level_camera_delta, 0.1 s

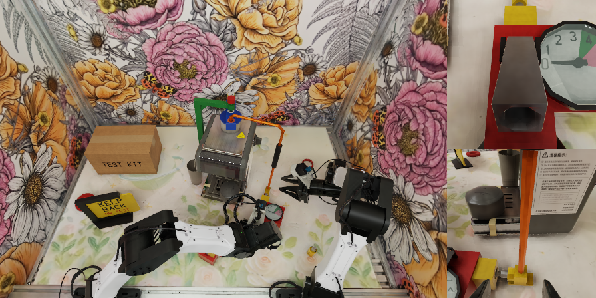R 217 785 483, -89 33 32, 33 -1 94, 44. L 112 856 354, 28 73 63, 93 -3 -38, 45. Camera 883, 0 77 64, 100 1 0

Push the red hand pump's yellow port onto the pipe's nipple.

R500500500500500500501 L499500503502499500455
